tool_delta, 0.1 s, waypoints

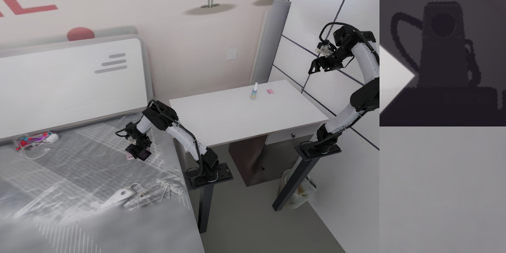R 667 561 956, -11 87 47, 97 -1 24, 92. L -310 1035 793, -21 97 13, 53 0 85, 92. Camera 1061, 0 71 70, 100 0 0

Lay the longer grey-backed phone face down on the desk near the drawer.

R500500500 L501500499500500500458
